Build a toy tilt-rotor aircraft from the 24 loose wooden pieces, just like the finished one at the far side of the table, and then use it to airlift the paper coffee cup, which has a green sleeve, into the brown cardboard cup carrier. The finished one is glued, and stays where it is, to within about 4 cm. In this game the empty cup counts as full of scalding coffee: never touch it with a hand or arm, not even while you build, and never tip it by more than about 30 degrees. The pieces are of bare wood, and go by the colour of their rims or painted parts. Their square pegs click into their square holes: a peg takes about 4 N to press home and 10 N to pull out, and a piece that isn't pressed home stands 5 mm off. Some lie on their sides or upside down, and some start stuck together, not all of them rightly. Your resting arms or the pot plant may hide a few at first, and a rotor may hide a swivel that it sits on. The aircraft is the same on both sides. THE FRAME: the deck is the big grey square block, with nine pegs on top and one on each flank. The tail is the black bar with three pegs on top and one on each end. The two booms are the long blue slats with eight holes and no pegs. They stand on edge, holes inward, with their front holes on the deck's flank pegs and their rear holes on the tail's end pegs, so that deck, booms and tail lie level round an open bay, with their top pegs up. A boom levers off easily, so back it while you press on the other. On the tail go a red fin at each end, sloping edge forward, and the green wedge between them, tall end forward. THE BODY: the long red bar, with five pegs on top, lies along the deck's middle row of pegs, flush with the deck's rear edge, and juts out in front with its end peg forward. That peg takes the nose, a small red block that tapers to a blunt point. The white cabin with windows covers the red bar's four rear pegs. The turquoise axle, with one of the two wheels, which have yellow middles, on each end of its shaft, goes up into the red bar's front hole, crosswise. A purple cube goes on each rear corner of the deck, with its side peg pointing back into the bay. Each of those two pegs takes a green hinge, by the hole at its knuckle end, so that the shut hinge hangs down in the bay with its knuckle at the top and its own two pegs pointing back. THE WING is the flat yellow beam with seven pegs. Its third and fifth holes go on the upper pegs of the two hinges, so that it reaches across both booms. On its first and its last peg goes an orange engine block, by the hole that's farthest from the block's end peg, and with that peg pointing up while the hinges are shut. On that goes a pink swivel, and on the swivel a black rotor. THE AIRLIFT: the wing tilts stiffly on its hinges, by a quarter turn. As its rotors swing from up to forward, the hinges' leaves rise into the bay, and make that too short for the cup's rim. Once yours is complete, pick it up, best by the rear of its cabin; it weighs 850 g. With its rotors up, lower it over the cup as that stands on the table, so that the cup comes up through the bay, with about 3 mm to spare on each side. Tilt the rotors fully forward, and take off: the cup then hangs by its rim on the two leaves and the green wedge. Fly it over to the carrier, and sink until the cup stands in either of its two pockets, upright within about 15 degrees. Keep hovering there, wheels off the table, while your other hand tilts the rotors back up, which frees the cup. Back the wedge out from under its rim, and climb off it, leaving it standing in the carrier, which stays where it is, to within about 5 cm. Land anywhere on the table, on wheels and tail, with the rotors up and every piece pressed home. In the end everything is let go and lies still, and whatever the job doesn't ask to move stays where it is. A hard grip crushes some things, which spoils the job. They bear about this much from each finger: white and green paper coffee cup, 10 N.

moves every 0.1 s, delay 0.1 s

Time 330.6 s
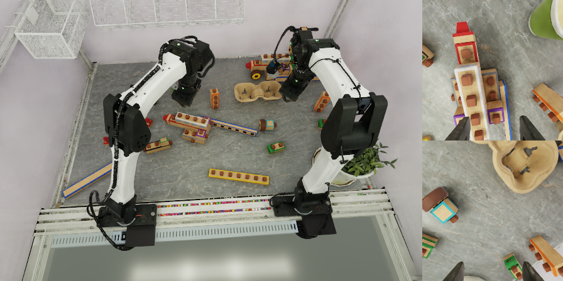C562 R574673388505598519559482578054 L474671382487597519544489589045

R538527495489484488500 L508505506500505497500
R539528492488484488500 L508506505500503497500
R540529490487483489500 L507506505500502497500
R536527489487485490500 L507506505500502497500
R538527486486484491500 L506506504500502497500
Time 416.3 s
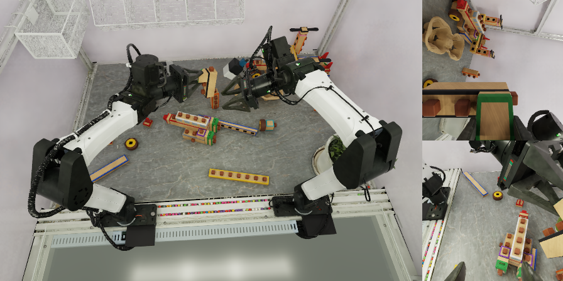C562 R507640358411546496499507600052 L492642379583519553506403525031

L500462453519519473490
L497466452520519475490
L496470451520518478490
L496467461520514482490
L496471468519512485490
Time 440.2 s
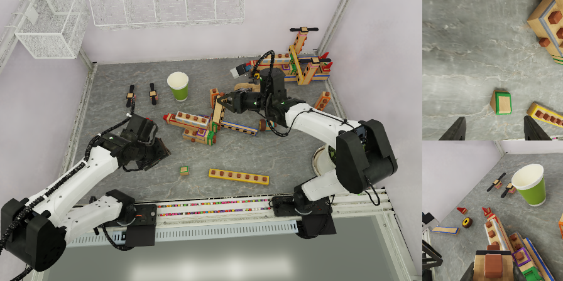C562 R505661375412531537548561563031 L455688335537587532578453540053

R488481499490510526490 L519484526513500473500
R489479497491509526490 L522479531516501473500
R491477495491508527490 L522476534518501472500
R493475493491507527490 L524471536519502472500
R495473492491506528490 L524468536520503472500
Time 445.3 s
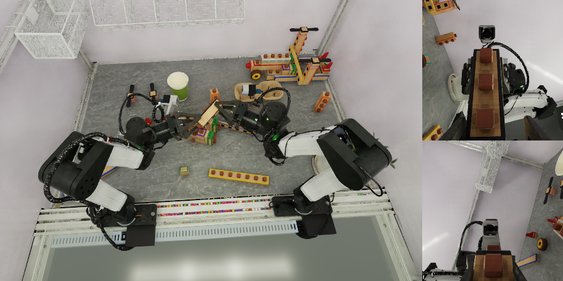C562 R503653364411489543502596527031 L492654352595486528494404472053

L508505511499496502500
L508505511499496502500
L505505508499496502500
L504506508499496502500
L505506509499497502500
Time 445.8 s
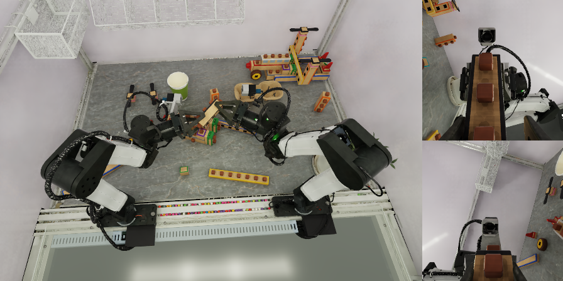C562 R503653364411489543502596527031 L494654353595486529495404472053

L504505508499497502500
L502505508499497502500
L500505506500497502500
L500505506500497502500
L500505505500497502500
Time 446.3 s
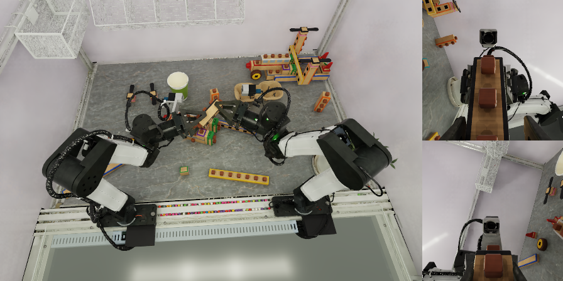C562 R503653364411489543502596527031 L495654354595487530495404473053

L500505505500497502500
L500504505
L500503503
L500502502
hold
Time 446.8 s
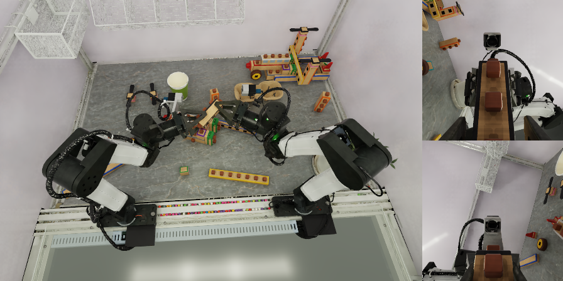C562 R503653364411489543502596527031 L495655355594488532497404473053

hold
hold
hold
L500499500500501500460
L500499500500501500460
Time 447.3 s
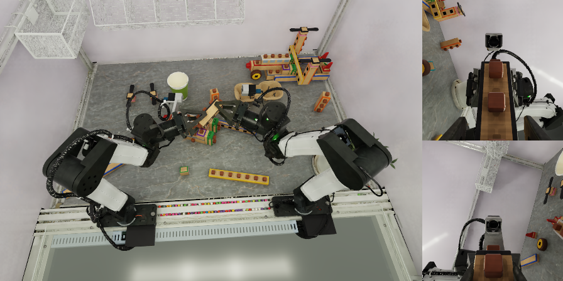C562 R503653364411489543502596527031 L495656355594488532497404473034

L500499499500501500466
L500500499500501500470
L500500499500501500470
L500500499499500500470
R500500500500500500515
R500500500500500500515
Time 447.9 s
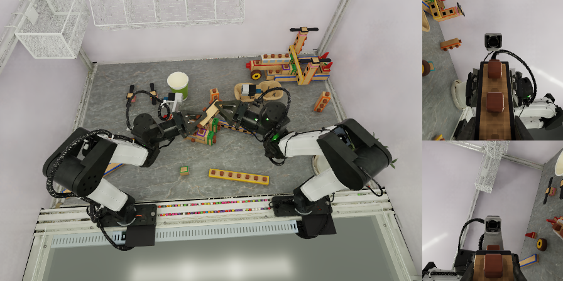C562 R503653364411489544502596527031 L495655355594488532497404473031

R500500500500500500514
L500498499
L500497499
L500497499
L500497499
L500497499
L500497499
L500497499
L499497499
L499497500
L499497500
L499497500
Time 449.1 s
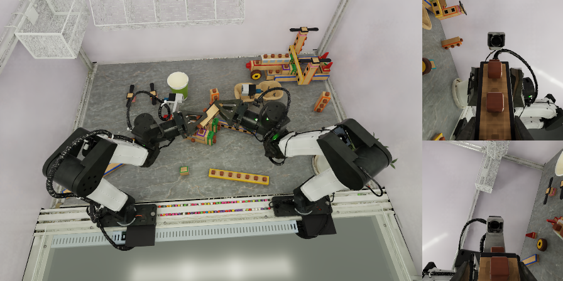C562 R503653364411489544502596527045 L495656355594489532498403474031

L499498500
hold
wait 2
R510501495
R520502492
R531505484
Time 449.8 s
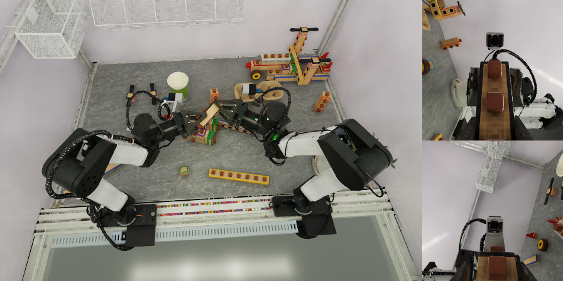C562 R506651363411488544501596529045 L495655355594488532497404473031

R537511480 L500502501
R534512478498499499500 L500503501
R519504491498499494500 L500503501
R506497506498500490500 L500503501
R494498524498502482500 L500503501
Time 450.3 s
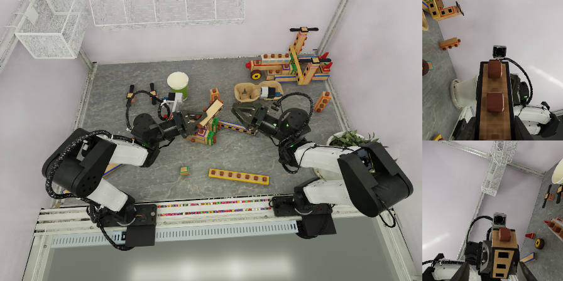C562 R517648360412486546503594534045 L495655355594488532497404473031

R488503537498504477500 L500503501
R490517530496504479500 L500503501
R491528529494504476495 L500503500
R491534532494505473495 L500503500
R491527536496504471500 L500503500
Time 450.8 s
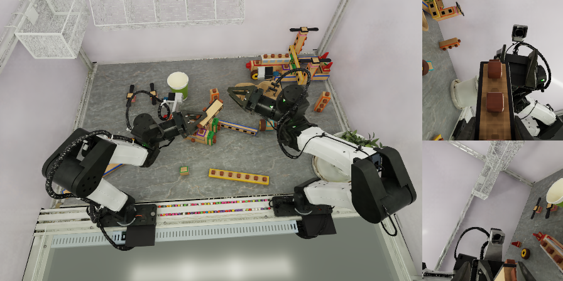C562 R513642371413502549524589539041 L495655355594488532497404473031

R491522535499503469500 L500503501
R493526526498501470500 L513505494498500502490
R494531520497499470500 L527507487497500502490
R496533513495499474500 L532508484497500503490
R497532510495498476500 L532510483498499504490
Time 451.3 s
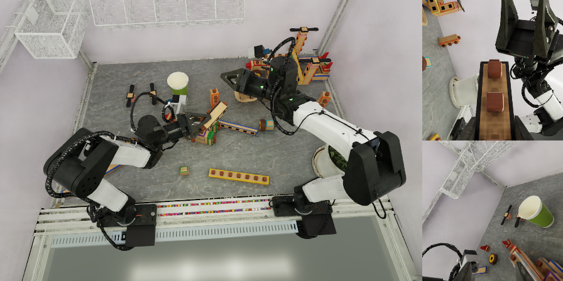C562 R510641384419523553550574545041 L502656350595489529497403476031

R497529507495497478500 L531511486498496505490
R497526508496496478500 L534512484499496506490
R497524504496497483500 L525508491500496505490
R498524502496496483500 L522508491501495506490
R499524501495495482500 L523508486502495506490
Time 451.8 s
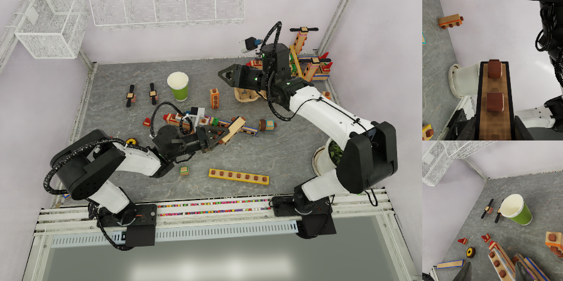C562 R509643387424539552564560548041 L514662342595497531503402480031

R498521504496495480500 L529509478502496507490
R498520502496496484500 L523505483503498505490
R500523499495495484500 L520507486503496506490
R501526498494494482500 L520509483504495507490
R501524499495493481500 L524511475505496509490
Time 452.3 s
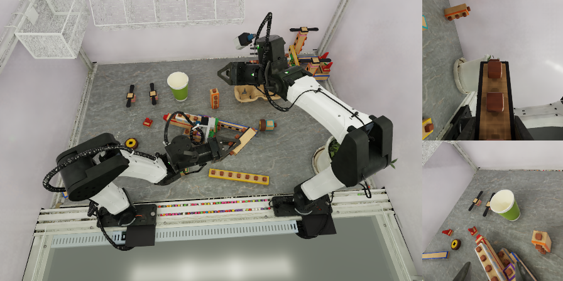C562 R509643389428549550570548553041 L522666334594503533510403480031

R500522498495494484500 L520507479504498507490
R501524495494493484500 L517510483506495509490
R502525494494492482500 L517514482508494512490
R502524494494491481500 L520518478509494514490
R503525492494489478500 L520522477511493518490
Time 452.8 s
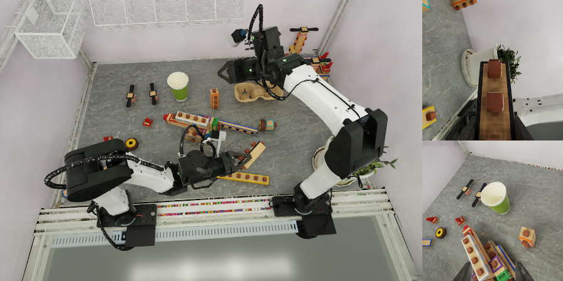C562 R509644391435560546573533560041 L532672320593514533523406474031

R505527489493487476500 L517526484513490520490
R507530487493485474500 L513528494515489522490
R509533484492483473500 L510529501517488524490
R511535481491482472500 L506528510517488525490
R513535479490481473500 L504527514518488525490
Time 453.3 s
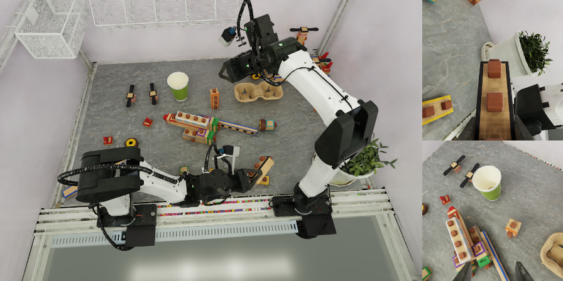C562 R511646391444573539569514571041 L537680316585528545545418466031

R514536476489480473500 L501526520517488525490
R515537475489480474500 L499527525517488526490
R515540474488479475500 L497526529516489527490
R515543473487478475500 L496525531515489527490
R515551475487479477500 L493524531514490527490
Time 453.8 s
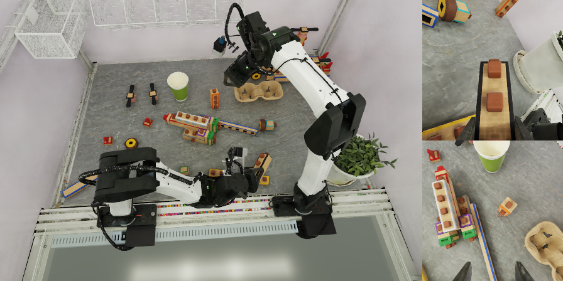C562 R514652387459587527552498585041 L539689323569540560569439461031

R514558476486480479500 L490523533513490527490
R512554478487484483500 L488519528511492523490
R511560478487489486500 L488516525510493521490
R509563479488492489500 L488514523509494520490
R507566480489494492500 L489514524509494521490
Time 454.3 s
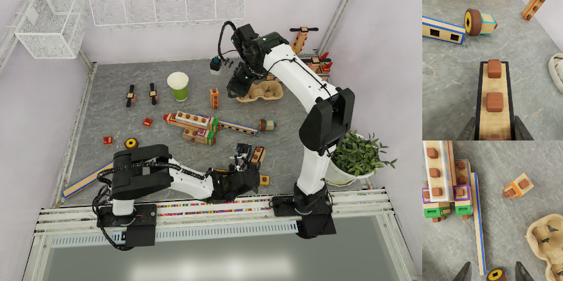C562 R518670383471595514536497593041 L537695333552547571585462463031

R504548485492496494500 L490511519507495517490
R504543486494497496500 L489511519507495518490
R505543484495497497500 L488511519507495519490
R507550479493497496500 L488511521507494520490
R507539480494497496500 L487510519507495518490
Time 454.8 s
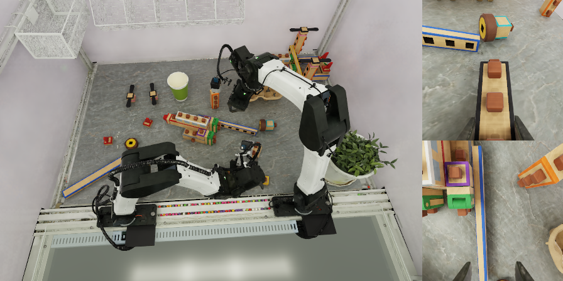C562 R520687380474596510532499595041 L536698339541550576591478465031

R503529486496498498500 L487512520506495518490
R501525488496499498500 L487512520506495518490
R501527486495499498500 L488511521506495518490
R501526484494499497500 L488510519506496516490
R502525484493499497500 L488508515505497514490
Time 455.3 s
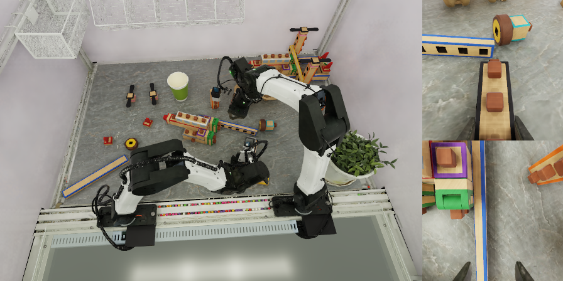C562 R519692381473595513531496595041 L535702344533551580594490468031

R503521483492499496500 L490507513504497512490
R505519483492499496500 L493506512503498510490
R506519481491500495500 L495505513502498508490
R506520480490500495500 L495506513502498507490
R506520479490500495500 L496506512502498507490
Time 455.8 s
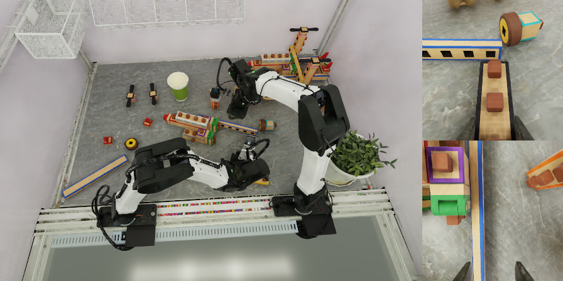C562 R518693381472595515531494595041 L534704347529551581595497469031

R506520479490500495500 L496505509501498506490
R506518481491500496500 L497502507501499505490
R506514486492500497500 L496500505501499504490
R504508492495500498500 L496501505501499504490
R502503496497500499500 L496501505501499504490
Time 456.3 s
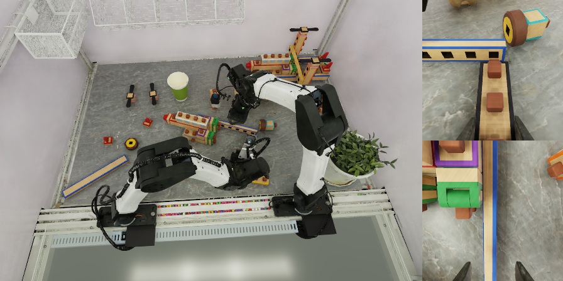C562 R520697376476597507530500595041 L534705348528551581595498469031

L496501505501499504490
L497501504501499504490
R499498501 L497501503501499504490
R499498502 L497502501501499503490
R499498502 L496502500
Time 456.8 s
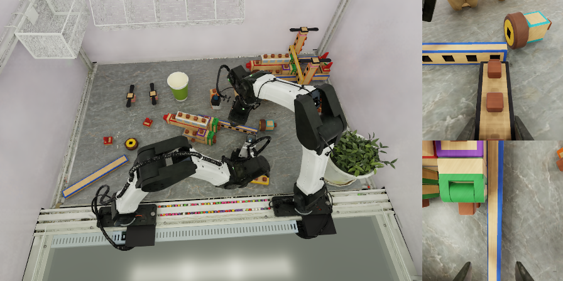C562 R520698376477597506530501595041 L533705349527551582595500469031

R499498502 L497501500
R499498502
R499498502
R499498502
R498498502
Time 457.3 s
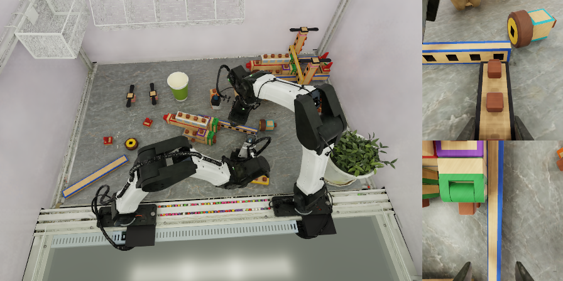C562 R520697376477597506530501595041 L533705349525551582595502470031

R498498502
R498498501
R499499501
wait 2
R500505500501500501500
R500511499
R498516500
R498521498
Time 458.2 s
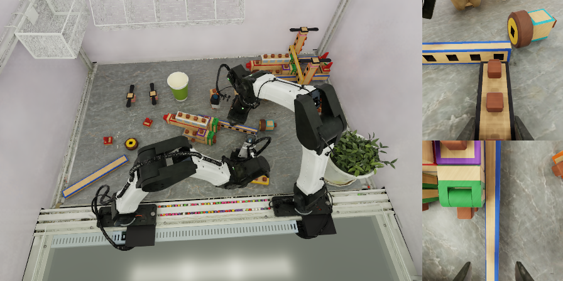C562 R520698377475597507530500595041 L533705349525551582595502470031

R498523499
R497523499
R497518498
R497515498
R497514497
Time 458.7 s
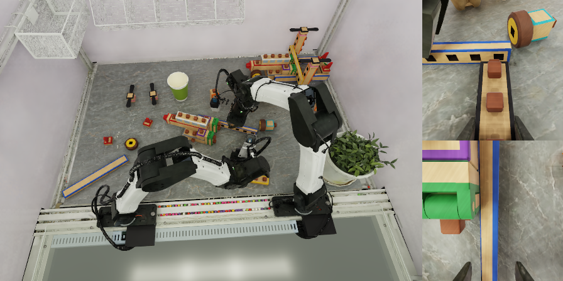C562 R519704378475597508530500595041 L533705349525551582595502470031

R497515496
R498515495
R498515495
R498514495
R498512495
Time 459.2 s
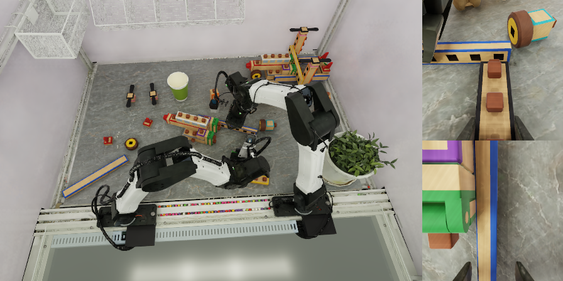C562 R518707378475597508530500595041 L533705349525551582595502470031

R499510494
R500508494
R500507494
R500507494
R500507494
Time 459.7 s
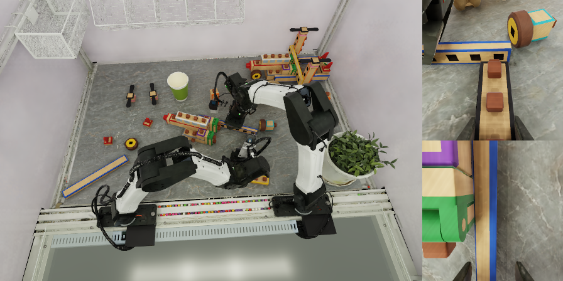C562 R518708378475597508530500595041 L533705349525551582595502470031

R500506495
R501504497
hold
hold
hold
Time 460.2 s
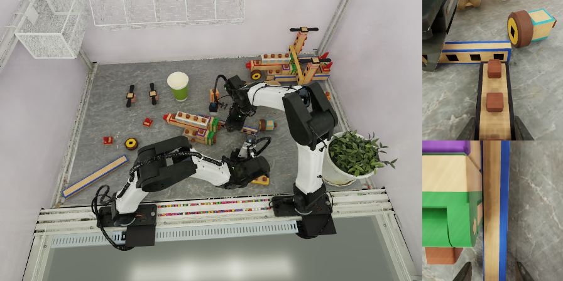C562 R518709377475597507530501595041 L533705349525551582595502470031

R501500500501500500460
R501500500501500500460
R501499500501500500483
R501499500501500500485
R501499500501500500485
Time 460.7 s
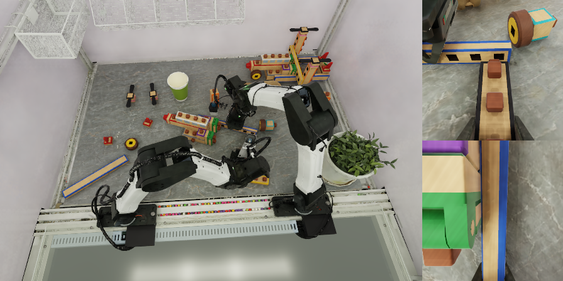C562 R518709377475597507530500595015 L533705349525551582595502470031

R501499500501500500485
L503500499500500499490
L506500497501500498490
L507501497502500497490
L505501501502500497490
L503502504
L502503503
L500504502
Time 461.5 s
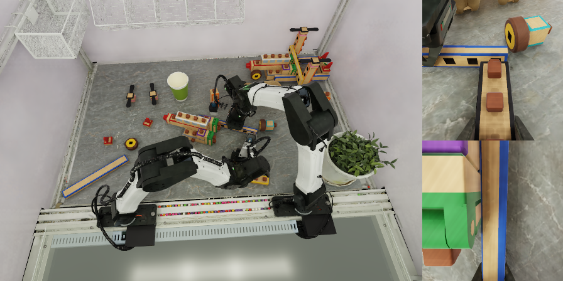C562 R518709377475597507530500595015 L534704350527549583595498470031

L500505500
L500506500
L499506500
L499506500
L499505500
